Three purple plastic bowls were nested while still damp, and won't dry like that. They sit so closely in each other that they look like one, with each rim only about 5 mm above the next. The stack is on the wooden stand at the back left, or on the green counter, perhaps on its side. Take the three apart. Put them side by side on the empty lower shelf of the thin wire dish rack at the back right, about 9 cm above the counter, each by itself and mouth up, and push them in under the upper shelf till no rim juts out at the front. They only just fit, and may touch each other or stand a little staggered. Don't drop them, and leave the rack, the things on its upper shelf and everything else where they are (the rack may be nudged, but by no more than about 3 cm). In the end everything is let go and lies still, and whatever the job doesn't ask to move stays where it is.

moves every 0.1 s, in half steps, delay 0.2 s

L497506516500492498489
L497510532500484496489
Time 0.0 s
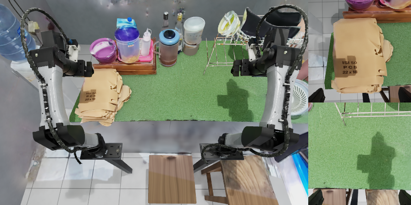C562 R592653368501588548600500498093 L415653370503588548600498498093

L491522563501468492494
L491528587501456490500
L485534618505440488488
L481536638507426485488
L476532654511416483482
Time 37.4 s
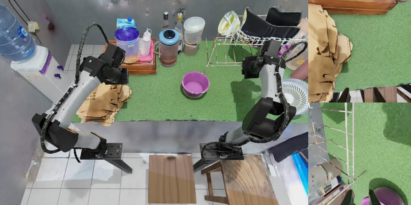C562 R598680390500583556507556417021 L458668369513589544599487497030

R370582408448504502494
R374580404448506500494
R386580409452508500495
R397584416456510498500
R424586428463514495500
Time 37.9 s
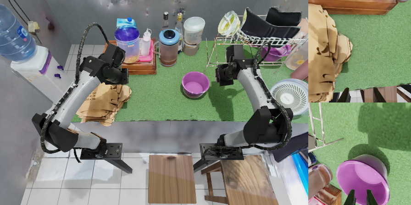C562 R570686380494591541514541410015 L458668369513589544599487497030

R445588440469516492500
R470582454475518492500
R483572467479516492500
R500556476481514491500
R508550477483510491500
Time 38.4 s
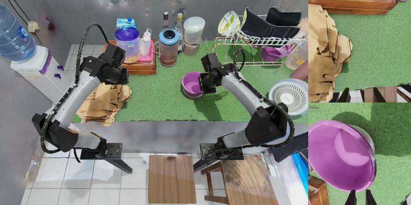C562 R554694373492594534512534407014 L458668369513589544599487497030

R514548477481508489500
R516548473481508489500
R514546473481506489500
R514546473481506489500
R512540475481504491500
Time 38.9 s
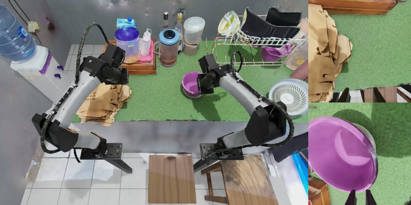C562 R554695373493594534509534407014 L458668369513589544599487497030

R511524481487502493500
R507510487494502496500
R505504490
R502502494
hold
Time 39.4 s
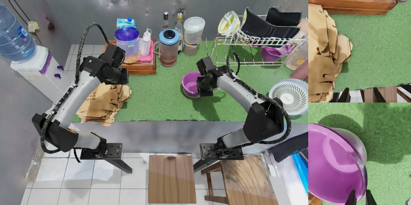C562 R556700371497596528508528404014 L458668369513589544599487497030

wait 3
R498506502
R498514504
R496520506
R495522510
R495518512
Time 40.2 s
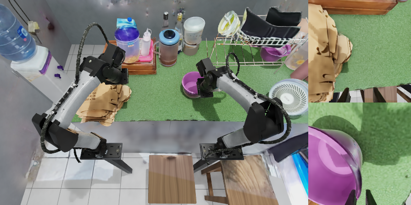C562 R556702369498597525509526404014 L458668369513589544599487497030

R495516512
R495510512
R495506510
R497504508
R497504508
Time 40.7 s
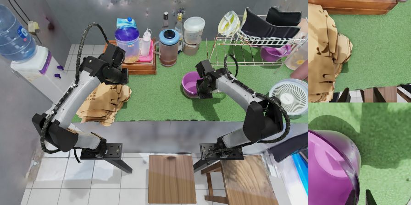C562 R556704370498597526509526404014 L458668369513589544599487497030

R497504508
R498504506
R498504504
hold
hold
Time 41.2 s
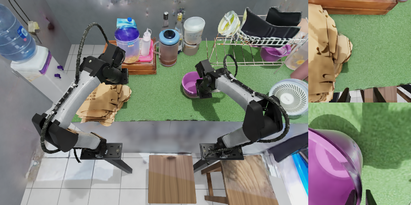C562 R555704371498596527509527404014 L458668369513589544599487497030

hold
hold
hold
hold
R500498498498498500495
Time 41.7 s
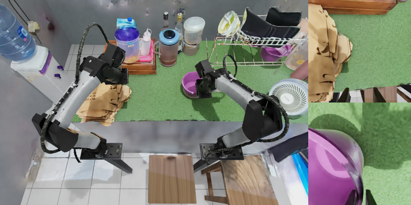C562 R555705371498596527509527404014 L458668369513589544599487497030

R500498498498498500495
R500498498498498500493
R500498500500500500495
R500498500500500500495
R500498500500500500495
hold
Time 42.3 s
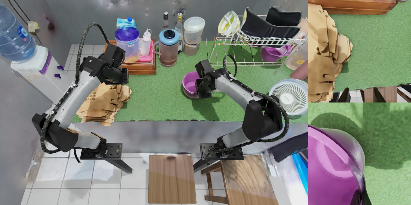C562 R555705372497596527509528404005 L458668369513589544599487497030

R500498500500500500504
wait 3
R500484500
R500472500
R500444500
R498424504
R498398504
R500382500
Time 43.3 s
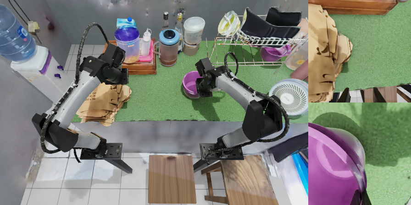C562 R555699371498597526509526404005 L458668369513589544599487497030

R514384495
R529396492
R570440492494504498500
R606474499494508498500
R625498506494510498500
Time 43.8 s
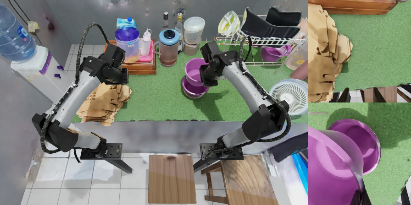C562 R558676374497595530507531405005 L458668369513589544599487497030

R623496512500506500500
R618494519504502502500
R616492525506500502500
R605490530508498501500
R591488531508496501500
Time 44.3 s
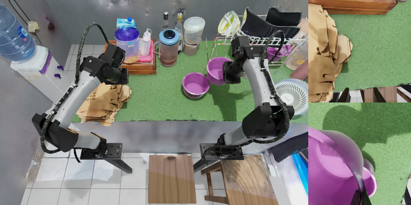C562 R587677374502597525494525403005 L458668369513589544599487497030

R565488529510494501500
R546486524510494501500
R522488520508494501500
R509488517510494501500
R501488516508496501500
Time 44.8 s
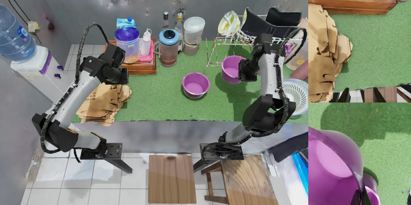C562 R601677377503597525493525404005 L458668369513589544599487497030

R501490512508498501500
R501490512508498501500
R501490512508498501500
R503490512508498501500
R503490512508500499500
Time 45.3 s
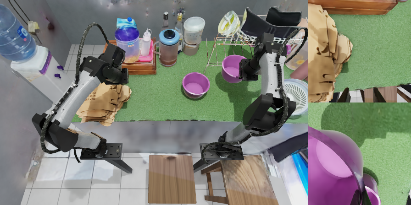C562 R601677377502597526494526404005 L458668369513589544599487497030

R503492510506500500500
R501494508
R500496504
hold
hold
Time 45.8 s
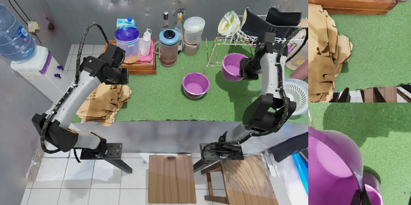C562 R601676379501596529494529404005 L458668369513589544599487497030

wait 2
R497502510
R494502523502500500500
R488504547504500500500
R483508568506500500500
R475512590508500499500
R472512603510502497500
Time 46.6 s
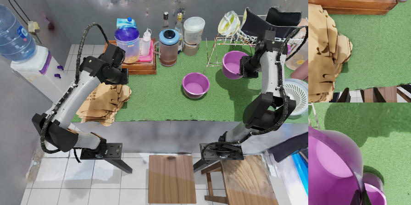C562 R601675384501595531495531405005 L458668369513589544599487497030

R472510605514504497500
R474510602516506497500
R476510594518506495500
R475510592518506495500
R478516578516506495500
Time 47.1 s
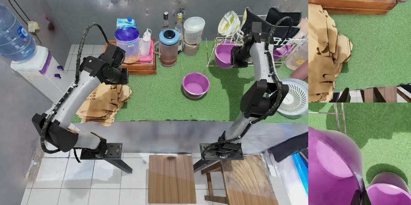C562 R594678405500592539497539408005 L458668369513589544599487497030

R483522564514506495500
R488532547512506495500
R489538537510506495500
R488550529508506495500
R488554527508504497500
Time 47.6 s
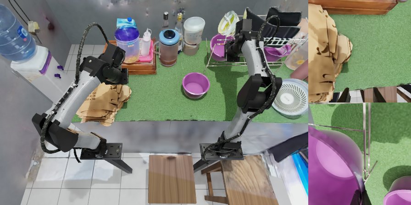C562 R590681414502589546496546412005 L458668369513589544599487497030

R492540521506504498500
R497522516506504496500
R499510514504504496500
R499512508
R498514504
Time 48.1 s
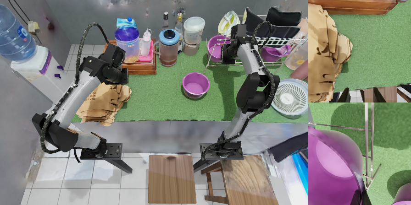C562 R589685417502587549495549413005 L458668369513589544599487497030

R498516502
R498516502
R500516500
R502512500
R502506498
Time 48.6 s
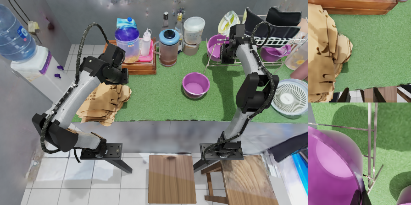C562 R589686417504587549495549413005 L458668369513589544599487497030

hold
hold
hold
R498500498500500500540
R500500498500500500540
R498500496498500500527
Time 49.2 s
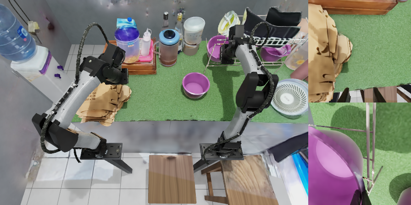C562 R589687418504587549495550413021 L458668369513589544599487497030

R500502494498500500505
R500500496
hold
hold
hold
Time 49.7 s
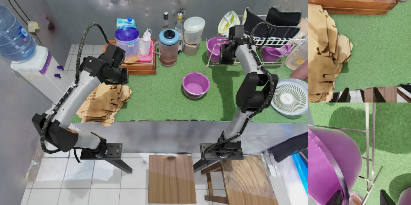C562 R589687417504587549495549413048 L458668369513589544599487497030

R503490510518500501496
R506482520538502499500
R508472529554504500492
R512448543566504499494
R513440561570502498492
R511442567570502496494
R507446564562500497491
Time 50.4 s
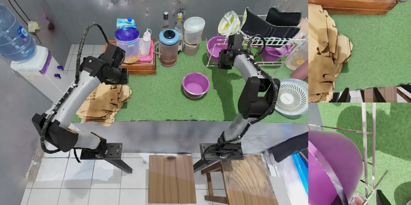C562 R589691420506573568495569427035 L458668369513589544599487497030

R507452556556500497494
R508450546546500498500
R507452538538500499500
R504454530530500498500
R504462524522500498500
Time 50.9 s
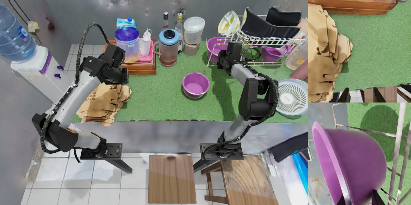C562 R589689426507557582495582444028 L458668369513589544599487497030

R505470516516500499500
R507476511512500499500
R507480509510500499500
R507482509510500499500
R505484508508500499500
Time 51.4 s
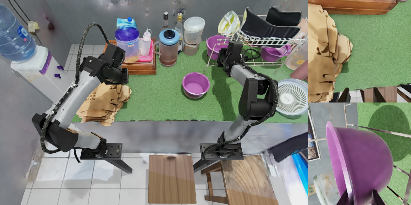C562 R590686428507551586496586449028 L458668369513589544599487497030

R502490506
R500494502
hold
hold
hold
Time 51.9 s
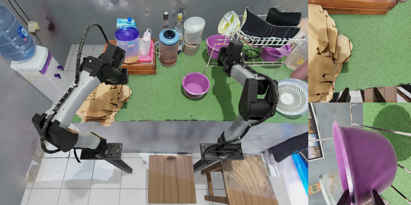C562 R590685429507548587496588452028 L458668369513589544599487497030

hold
R502504504
R503508508
R501512512502500500500
R503516516
R503518514
R503516510
R502510506
R502508506
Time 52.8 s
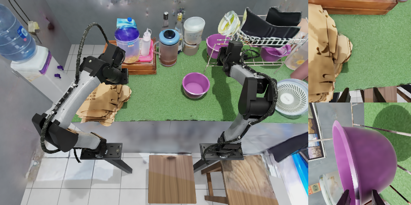C562 R590685430507547588496588453028 L458668369513589544599487497030

R502510504
R502510504
R502508504
R500506504
hold
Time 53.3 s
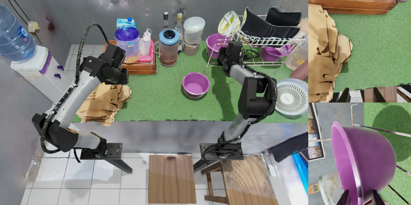C562 R590687431507547588496588453028 L458668369513589544599487497030

hold
hold
R498496502
R498496502
R500496502
R500496502
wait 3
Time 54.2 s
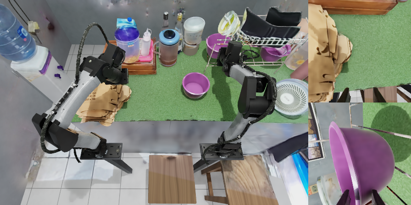C562 R590687431507547588496588453028 L458668369513589544599487497030

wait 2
R497496492
R497490486
R496480472
R495468458498500500500
R486450427494498500500
R478440399488498501500
R453476371468494501500
R434520357448492500500
